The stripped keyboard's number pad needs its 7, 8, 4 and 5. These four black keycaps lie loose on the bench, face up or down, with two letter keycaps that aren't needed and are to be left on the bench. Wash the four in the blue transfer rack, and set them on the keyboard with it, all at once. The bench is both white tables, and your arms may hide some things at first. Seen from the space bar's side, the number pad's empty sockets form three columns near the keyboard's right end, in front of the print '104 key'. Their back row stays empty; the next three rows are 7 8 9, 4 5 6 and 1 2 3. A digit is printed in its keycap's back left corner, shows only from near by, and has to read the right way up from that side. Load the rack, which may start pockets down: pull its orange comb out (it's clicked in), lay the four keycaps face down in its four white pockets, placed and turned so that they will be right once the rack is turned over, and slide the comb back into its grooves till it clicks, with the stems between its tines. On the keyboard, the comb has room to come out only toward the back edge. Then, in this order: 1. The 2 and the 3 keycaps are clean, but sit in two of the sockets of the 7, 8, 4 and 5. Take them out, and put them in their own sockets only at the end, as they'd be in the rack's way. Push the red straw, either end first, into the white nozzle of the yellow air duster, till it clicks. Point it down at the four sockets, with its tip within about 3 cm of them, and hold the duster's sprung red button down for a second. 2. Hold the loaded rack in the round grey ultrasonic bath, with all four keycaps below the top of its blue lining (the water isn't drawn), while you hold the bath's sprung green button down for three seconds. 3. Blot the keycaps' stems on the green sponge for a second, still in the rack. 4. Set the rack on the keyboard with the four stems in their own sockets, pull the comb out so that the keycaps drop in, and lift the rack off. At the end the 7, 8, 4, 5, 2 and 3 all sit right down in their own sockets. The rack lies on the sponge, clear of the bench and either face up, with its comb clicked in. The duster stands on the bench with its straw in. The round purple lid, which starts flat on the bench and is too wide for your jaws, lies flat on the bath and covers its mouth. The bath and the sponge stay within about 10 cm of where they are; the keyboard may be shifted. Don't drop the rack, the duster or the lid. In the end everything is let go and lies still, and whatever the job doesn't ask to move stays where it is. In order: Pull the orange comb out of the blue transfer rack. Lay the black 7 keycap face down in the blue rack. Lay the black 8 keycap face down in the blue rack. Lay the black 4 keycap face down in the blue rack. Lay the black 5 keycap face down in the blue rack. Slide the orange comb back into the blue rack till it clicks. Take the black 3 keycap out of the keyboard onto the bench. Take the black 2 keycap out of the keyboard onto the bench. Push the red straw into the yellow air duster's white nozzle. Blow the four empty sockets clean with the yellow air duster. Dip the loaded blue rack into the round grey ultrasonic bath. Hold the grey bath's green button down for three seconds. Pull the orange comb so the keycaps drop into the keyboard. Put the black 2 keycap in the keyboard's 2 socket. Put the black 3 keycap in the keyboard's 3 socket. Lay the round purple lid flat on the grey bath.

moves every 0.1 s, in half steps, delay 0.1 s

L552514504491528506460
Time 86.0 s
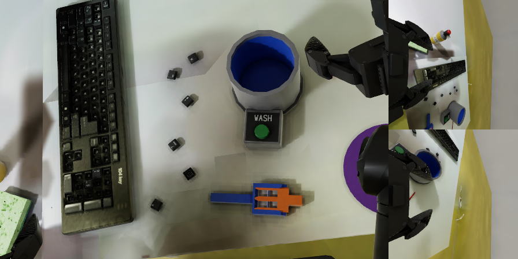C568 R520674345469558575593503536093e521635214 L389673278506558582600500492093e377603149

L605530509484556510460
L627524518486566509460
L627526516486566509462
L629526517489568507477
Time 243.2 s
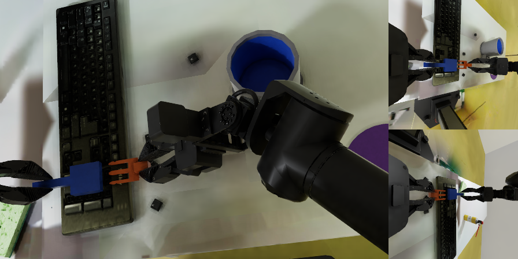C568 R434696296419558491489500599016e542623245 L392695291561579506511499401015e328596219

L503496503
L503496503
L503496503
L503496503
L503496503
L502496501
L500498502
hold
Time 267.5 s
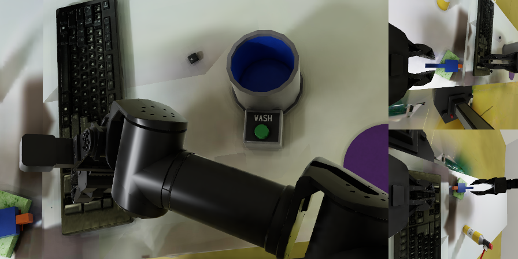C568 R401702289436576492488500599015e513628254 L344708273556582511519500402036e326594212

R505508505
R505508503
R505508503
R505508503
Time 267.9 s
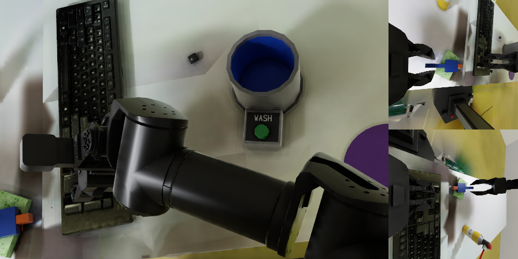C568 R400702289435576492488500599015e513627255 L344708273556582511519500402036e326594212

R506508501
R506508501
R506508501
R506508501
R506508501
R506508501
R506506501
R506506501
R506508501
R506508501
R506506501
R507504503
R508502506
R505504505
R503504503
R502504500
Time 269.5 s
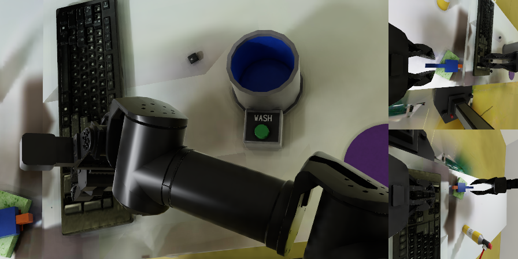C568 R400702290436576492488500599015e513627255 L344708273556582511519500402036e326594212

R503504497
R505504495e507494511
R507504494e509492512
R510504498
R510504500
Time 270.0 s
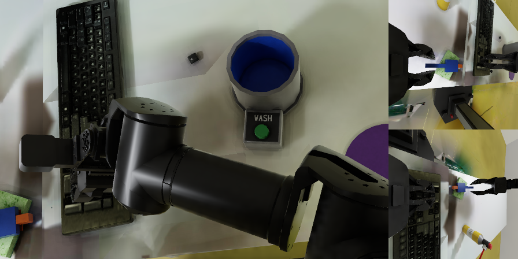C568 R400702289436576493488500599015e513626256 L344708273556582511519500402036e326594212

R509504502
R509504504
R507504503
R505506503
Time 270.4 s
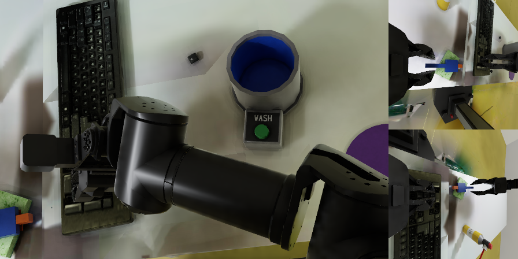C568 R401702289435576493488500599015e514626257 L344708273556582511519500402036e326594212

R504506501
R502508501
R504508499e500494510
R506508499e502494510
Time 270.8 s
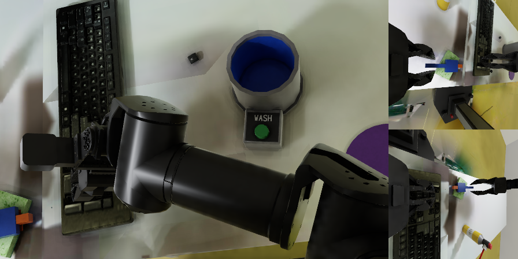C568 R400702289435576493488500599015e514626257 L344708273556582511519500402036e326594212

R508506500
R508506500
R508506500
R508506500
R508506500
R508506500
R506506501
R506506499
R506506499
R506506501
R506506501
R506506499
R506506499
R506506501
R506506501
R506506499
R506496499
R504486501
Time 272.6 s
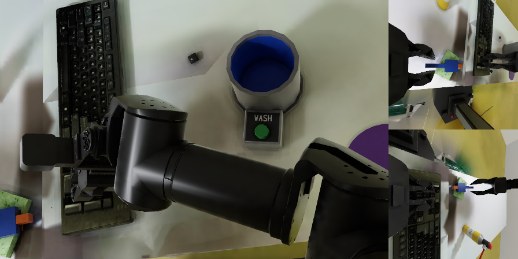C568 R401703289436576493488500599015e514625258 L344708273556582511519500402036e326594212

R500486500
R492486500
R492490500
R492490500
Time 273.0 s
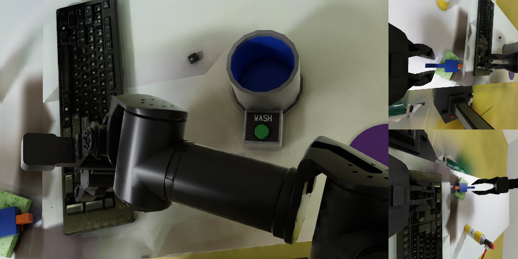C568 R402702289437577493489500599015e515625258 L344708273556582511519500402036e326594212

R490488500
R490488500
R490488500
R490488500
R490488500
R492492502
R494494501
R496496499
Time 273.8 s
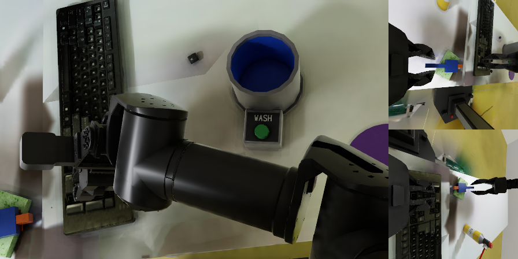C568 R402701289436577492488500599015e515625258 L344708273556582511519500402036e326594212

R496498499
R496498499
R496498499
hold
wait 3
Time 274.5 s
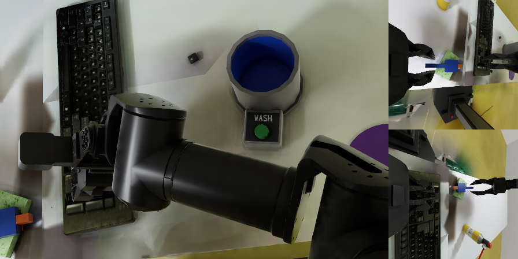C568 R401701289436577492488500599015e515625258 L344708273556582511519500402036e326594212

hold
R502502501
R502504501
R505504503
R507504503
R506504501
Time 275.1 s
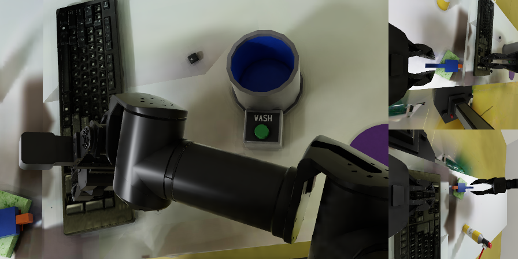C568 R401701290436576493488500599015e515625258 L344708273556582511519500402036e326594212

R504504501
R504502499
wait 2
R503504497
R505506497
R504506499
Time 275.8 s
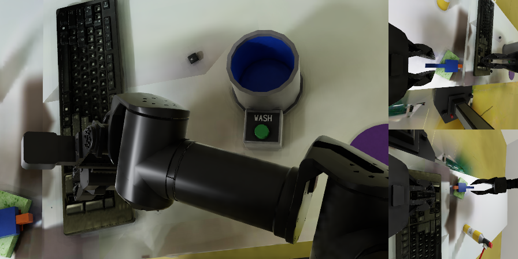C568 R402702290436576492488500599015e515625258 L344708273556582511519500402036e326594212

R504504499
R502502500
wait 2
R502504500
R502506500
R502506500
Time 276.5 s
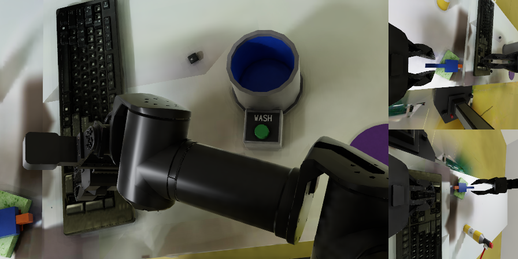C568 R402702290436576492488500599015e515625258 L344708273556582511519500402036e326594212

R501506498
R501508498
R501510498
R500506500
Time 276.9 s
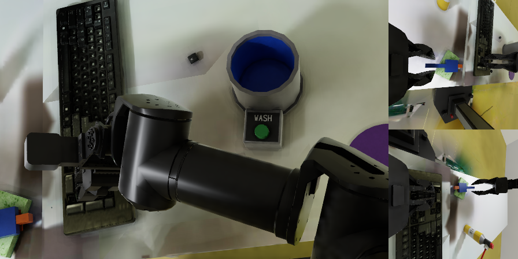C568 R402703289436576492488500599015e515625258 L344708273556582511519500402036e326594212

hold
hold
hold
R500502500501500498514
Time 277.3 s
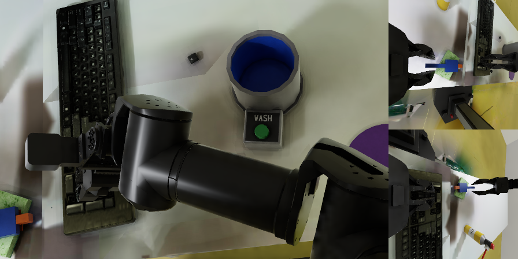C568 R402703289436577492488500599016e515625258 L344708273556582511519500402036e326594212

R500502500500500500505
hold
hold
hold
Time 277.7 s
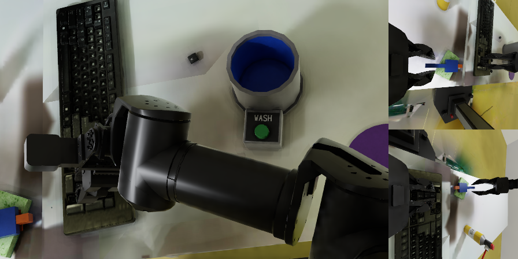C568 R402704289436576492488500599021e515625258 L344708273556582511519500402036e326594212

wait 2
R502492500
R502482500
R498460500
R496440501
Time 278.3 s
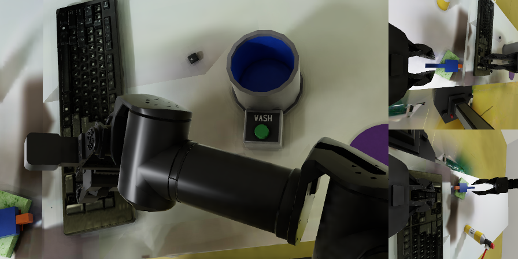C568 R403699289437577492489501599020e516625258 L344708273556582511519500402036e326594212

R495456503
R495480503
hold
hold
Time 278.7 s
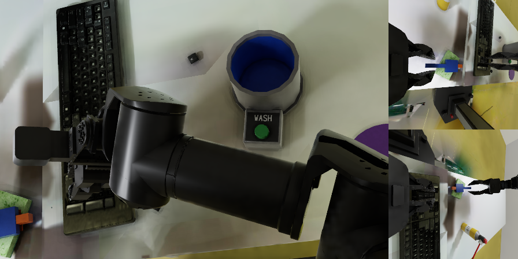C568 R402695289436577492488500599020e517624259 L344708273556582511519500402036e326594212

hold
hold
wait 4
R553500508499510494540 L500488500
R604502517495522489540 L500478500
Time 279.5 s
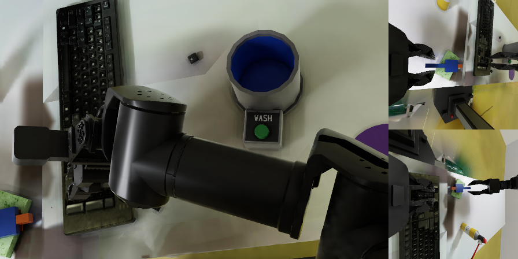C568 R406695290437577493490501600030e521624258 L344707273557582511519500402036e325592212

R629504524495528487530 L515460505500504502500
R623498519495526489512 L533448509501508504500
R624498521495526489500 L581462522504518509491
R626500522495526489500 L620486532506528515491
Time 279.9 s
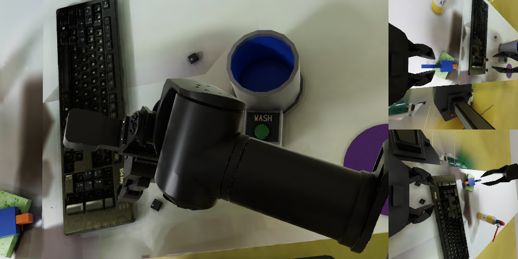C568 R436695295445584502513505599060e538622251 L354700276551586507510502401032e323587212

R626500522498526490500 L649488539507534513493
R628500522498528490500e562488447 L650488543509534512500
R628502520495528489500e555488444 L650490543507534513500
R625502518496528491500 L651492541505532511500
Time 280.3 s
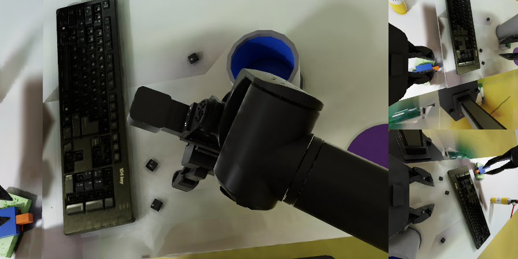C568 R462695300453588510532506595060e551618242 L381699283540591499485505401028e328594218

R628502520498528492500 L652490545504532509500e559592550
R632504521500530490500 L650492543504534509500e574594561
R632504521500530490500 L650492545504534509500
R630504519498528492500 L649492541502534510500
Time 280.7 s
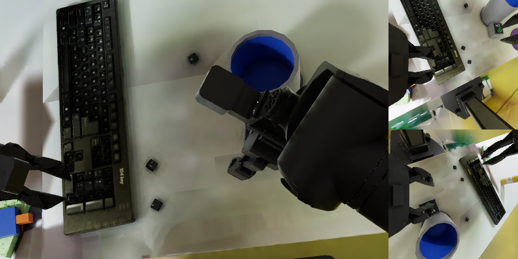C568 R488695304461590518551505586060e560613233 L409698292530595492461504408028e342609231

R632506521500528492500 L647494542500534510500
R634506522500530492500 L643496541500534510500
R632508519500530492500 L608514532500526508500
R632508521500530492500e513488460 L572534520499518506500
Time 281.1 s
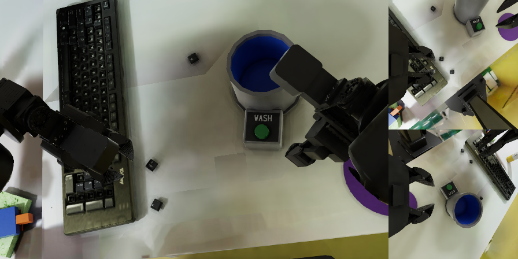C568 R511696308469592524565502576060e565610226 L433699299523596487444502417028e357617244

R591532512501520494500e500504473 L528528508499508504500
R550552505499512496500 L511508502
R517540494498506499500
R507514496
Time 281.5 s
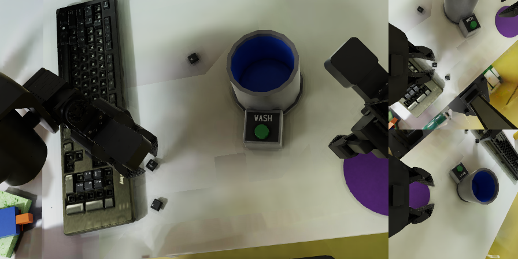C568 R524702310475593527573500568060e566610223 L436702299520597485441500419028e364618249

hold
hold
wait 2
L500518498
L497534497
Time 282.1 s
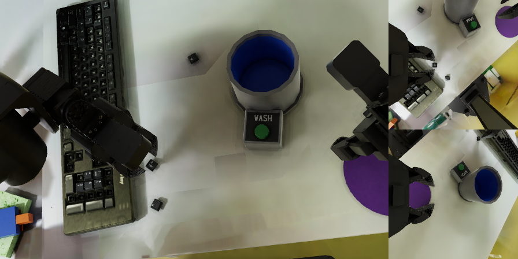C568 R524703310475593527573500568060e565610222 L436703300521597486441501419028e364618249

L496530493
L499518494
L501506498
hold
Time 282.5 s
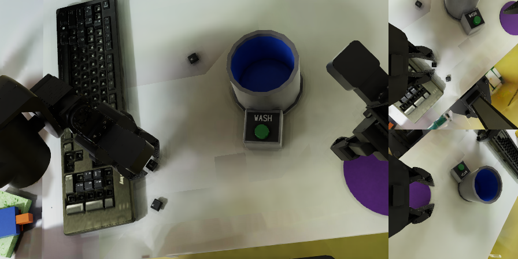C568 R524703310475593527573500568060e565610222 L436707299520597486441501419028e365619249

L501500498498502500495
L501500498498502500495
L501500498500500500492
L501500496500500500492
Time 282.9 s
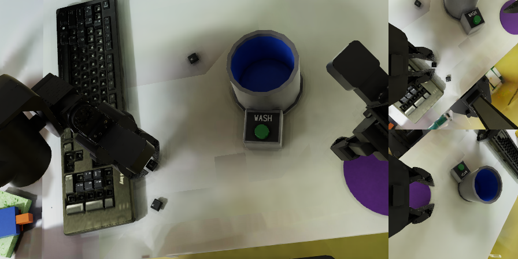C568 R524703310475593527573500568060e565610222 L436707299520597486441500419023e366618249

L499500496500500500492
L498502499500500500492
L500502498500500500493
L500502498498500500494
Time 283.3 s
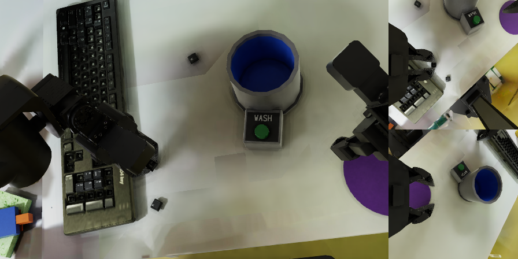C568 R524703310475593527573500568060e565610222 L436707299520597486441501420015e365618249

L500502498498500500495
L500502498500500500495
L499502496500500500506
hold
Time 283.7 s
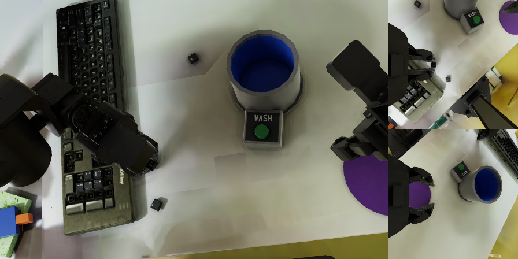C568 R524703310475593527573500568060e565610222 L436707300520597486440501420015e366618249

L499502496
L499502496
L499502496
L499502496
L499502496
L499502496
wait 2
L498490499
L498478499
L480452492500514500500
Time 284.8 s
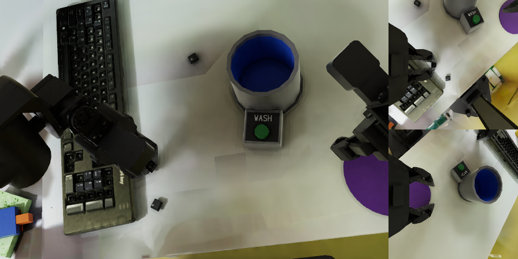C568 R524703310475593527573500568060e565610222 L435706298520597485440500420015e363617249

L462434488502528500500
L424440481504552501500
L398454468504572501500
L379480464502578501500
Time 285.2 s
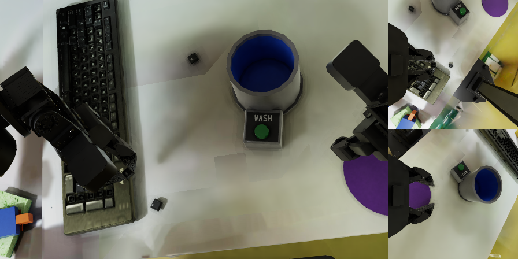C568 R524703310475593527573500568060e565610222 L422695291513597479415501447015e354611249

L380498462500578502500
L410522476499552502500
L444536490499530502500
L477528497500514500500
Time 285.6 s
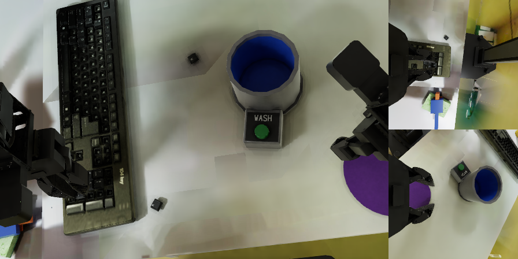C568 R524703310475593527573500568060e565610222 L404699285503597475401500486015e348604250

L497512503
L503502505
L503500503
L503498503
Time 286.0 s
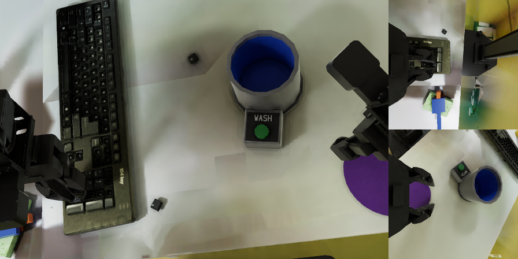C568 R524703310475593527573500568060e565610222 L403701285503597475401500487015e348604250

L503498503
L503498503
L503498503
L503498503
L503498503
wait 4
L498502500
L498506500
L498508500
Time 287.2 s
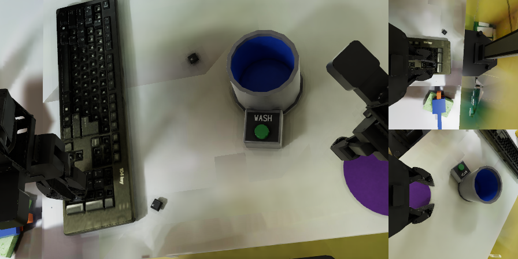C568 R524703310475593527573500568060e565610222 L403701285503597476401500487015e349605251

L500508500
L500504498
hold
hold
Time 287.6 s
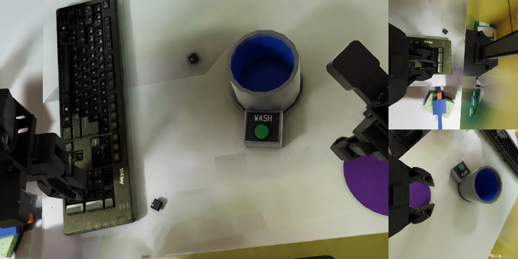C568 R524703310475593527573500568060e565610222 L403702286503597476401500487015e349605251

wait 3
L501502496
L501502494
L499502496
hold
hold
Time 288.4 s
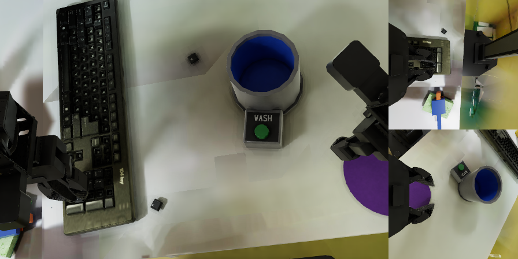C568 R524703310475593527573500568060e565610222 L403702285504597475401500488015e349605251

hold
L499502502
L499504502
L499504502
L499506502
L499506502
L499506502
L499508502
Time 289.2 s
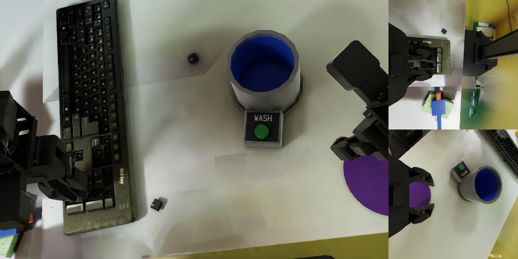C568 R524703310475593527573500568060e565610222 L403703285503597475401500487015e349605251

L500506500
hold
hold
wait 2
L500502500500502500514
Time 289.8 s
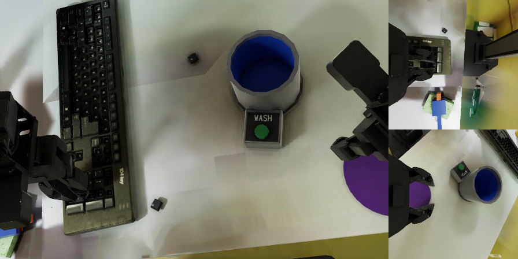C568 R524703310475593527573500568060e565610222 L403703285503597476401500488016e349605251

L500502500500502500505
hold
hold
hold
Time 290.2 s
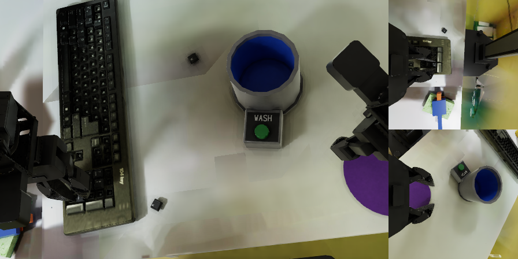C568 R524703310475593527573500568060e565610222 L403703285503597476401501488021e349605251

hold
L500494498
L500484498
L500462500
L499444504
L500460508
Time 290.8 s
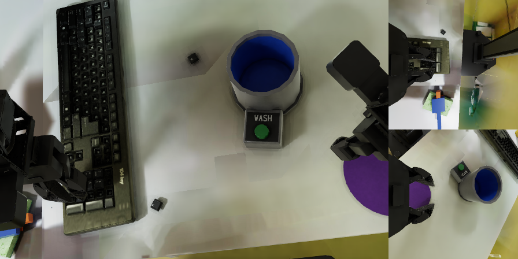C568 R524703310475593527573500568060e565610222 L403696285503597475401500488021e347604250

L499486506
hold
hold
R502528501 L490466500
R504554501500502502500 L484434500
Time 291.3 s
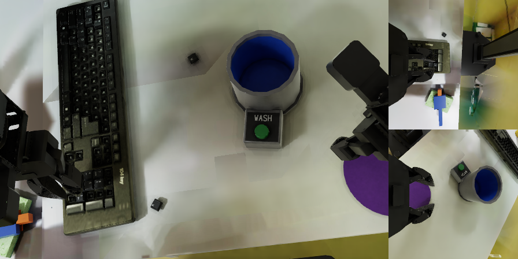C568 R524706310475593528573499568060e565611222 L402691284503597474401500488021e344600249

R504546493 L462428505502498500540
R505524495 L447436500502500500540
R511508493 L434442497500500502531
R516506480 L436442498500500502512
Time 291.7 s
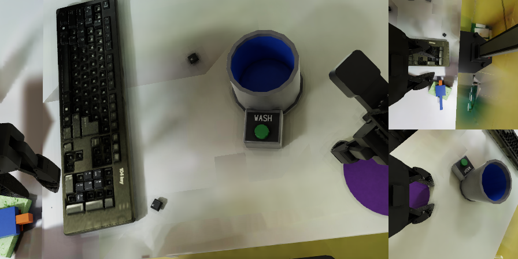C568 R525710310474592529573500568061e564611221 L393680283503597474401500488057e338595246

R531506458 L461464501
R540506443 L488488503
R543506437
R538508436
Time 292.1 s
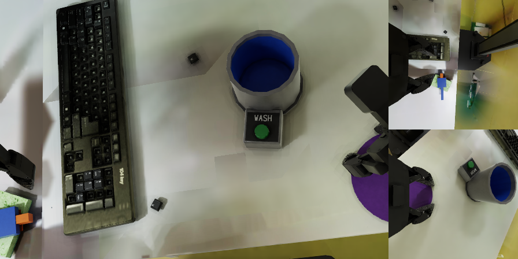C568 R530710302474592529573500568061e567608215 L388675284503597475401499487060e334591244

R533506449
R530506460 Le497488505
R521506475 Le497488503
R511506485
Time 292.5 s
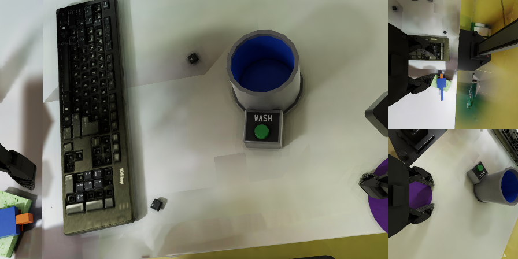C568 R535710296474592529574500568061e569603210 L388675284503597475401499488060e334591244

R503492495
R498478499
R495480505
R499492506e496506499
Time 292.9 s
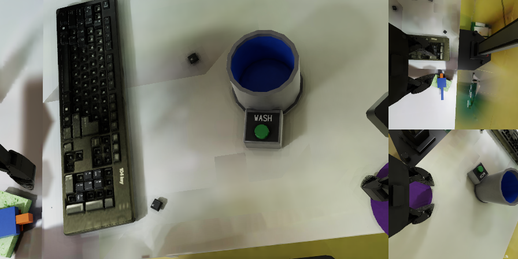C568 R535707295474593528574500568061e570603209 L388675284502597475401499488060e334590244

hold
hold
hold
hold
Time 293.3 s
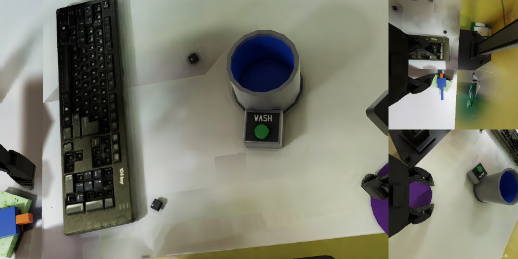C568 R535707295475593528574500568061e570602207 L388675284503597475401499488060e334590244

R500474492507498494500
R502452483512496489500
R509464449529490475495
R516482427547484462495
R507502388543482457492
